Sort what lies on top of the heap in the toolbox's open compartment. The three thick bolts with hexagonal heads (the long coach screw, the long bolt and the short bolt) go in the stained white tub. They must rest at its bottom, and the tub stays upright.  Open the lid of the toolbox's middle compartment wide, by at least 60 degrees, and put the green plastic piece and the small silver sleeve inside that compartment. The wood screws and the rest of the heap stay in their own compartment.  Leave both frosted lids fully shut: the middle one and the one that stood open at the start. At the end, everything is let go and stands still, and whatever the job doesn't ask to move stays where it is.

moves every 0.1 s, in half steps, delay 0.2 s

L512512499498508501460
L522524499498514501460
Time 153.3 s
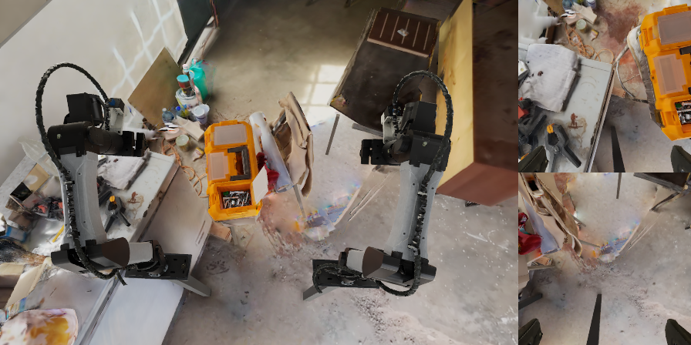C563 R583674350503587549600499497093 L407673357501586551600501496093

L548554497495532504460
L572572496496550505460
L595586497498566507468
L603592501499572506487
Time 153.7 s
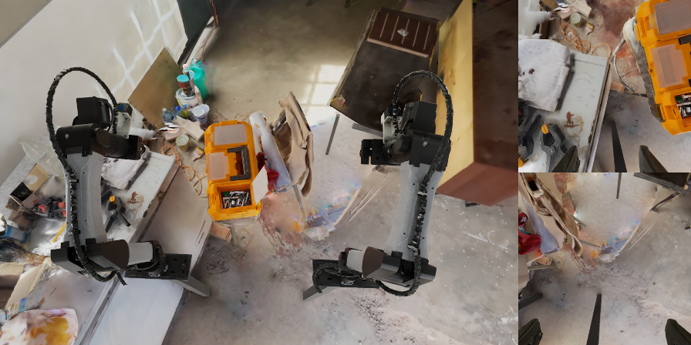C563 R583674350503587549600499497093 L413682356506589545599501485027

L606594506501576504500
L608594507501578504500
L609594509502580503500
L612598509501580502500
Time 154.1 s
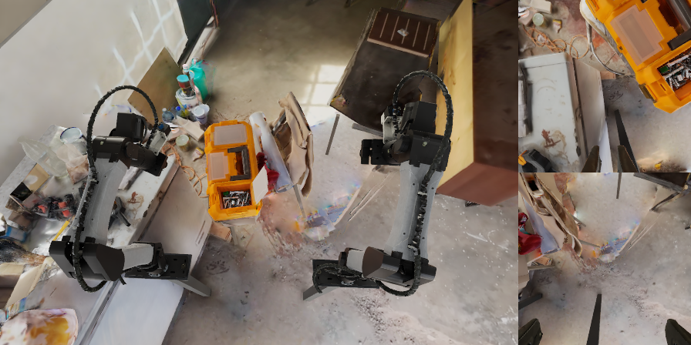C563 R583674350503587549600499497093 L429700354518593534586502449015

L612606509498580501500
L612606509497580502500
L613606508498580501500
L614606505497580500500
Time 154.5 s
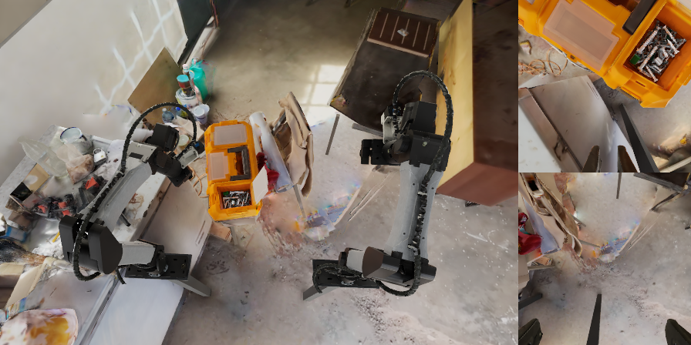C563 R583674350503587549600499497093 L445718353526595519559500419015

L602598504496576498500
L591590502496572498500
L575580504499550496500
L568570507502530493500
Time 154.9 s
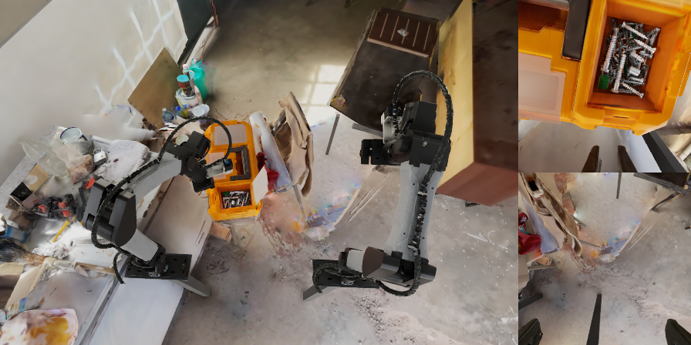C563 R583674350503587549600499497093 L460737353527596503525496403015

L553548511506514491500
L536538505502508493500
L522524499498504494500
L512514496
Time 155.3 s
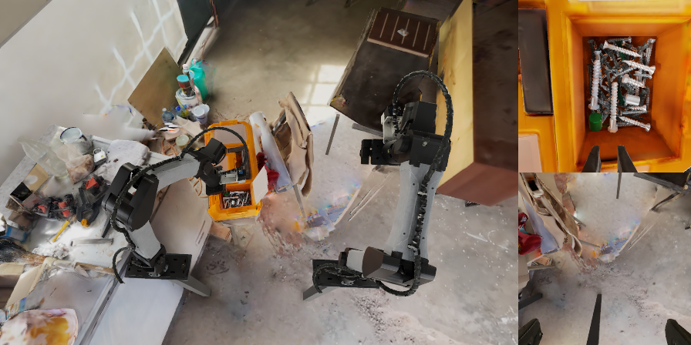C563 R583674350503587549600499497093 L468747355528596502513498401015

L508508491
L506506488495502496500
L504506485493502498500
L504506485493502498500
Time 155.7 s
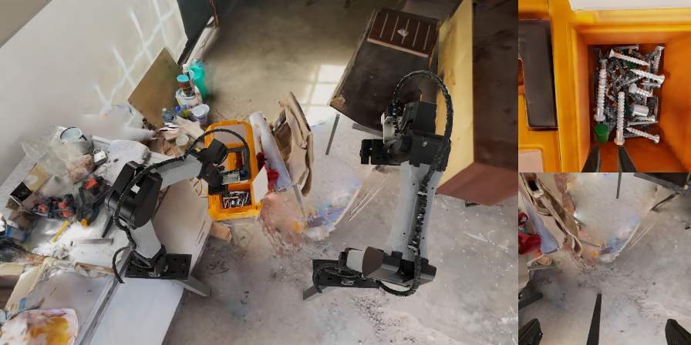C563 R583674350503587549600499497093 L469748356529596504513500401015

L504506485494502499500
L502506486494502499500
L500504490
L498502494
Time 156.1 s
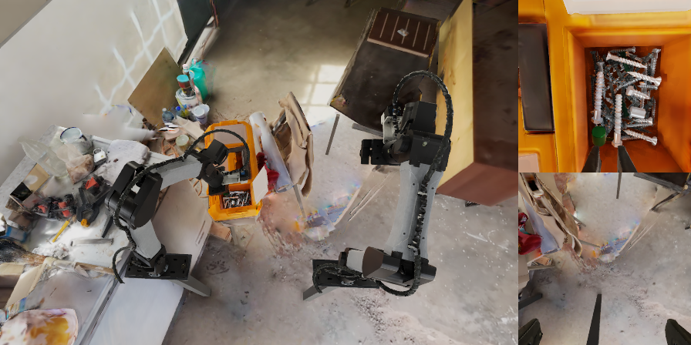C563 R583674350503587549600499497093 L470748355530595502512498401015

hold
hold
hold
hold
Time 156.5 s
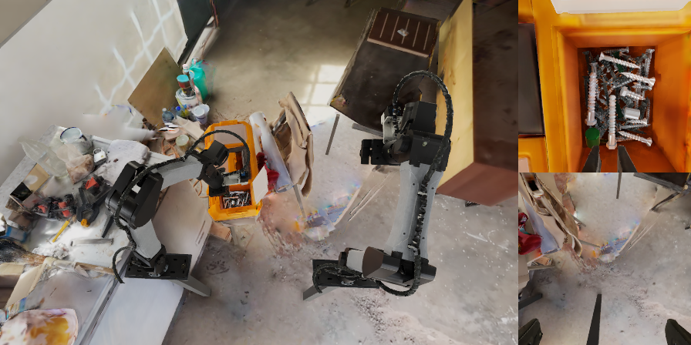C563 R583674350503587549600499497093 L470748354530595500511497401015

L506516498
L514534492
L514546492
L513548498
L510532510
L509520516506496498500
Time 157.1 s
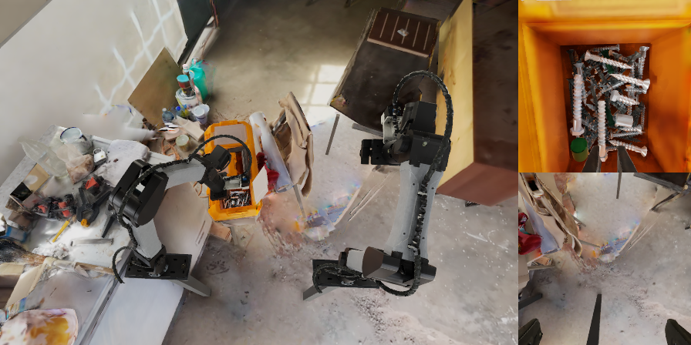C563 R583674350503587549600499497093 L470755351529596497510494401015

L509510516506498498500
L507510512506498498500
L504510509
L503510508
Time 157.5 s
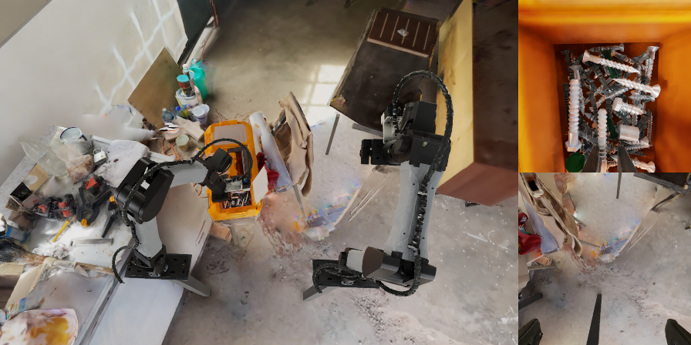C563 R583674350503587549600499497093 L471757352530596498511495401015

L505510506
L503510508
L502508506
L502506506
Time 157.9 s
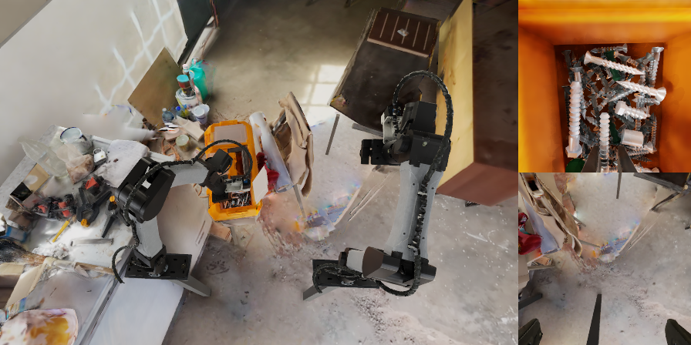C563 R583674350503587549600499497093 L471759352530595499511495401015

L502504506
L502502506
L502502506503498500495
L502502506503498500495
L502502503503498500495
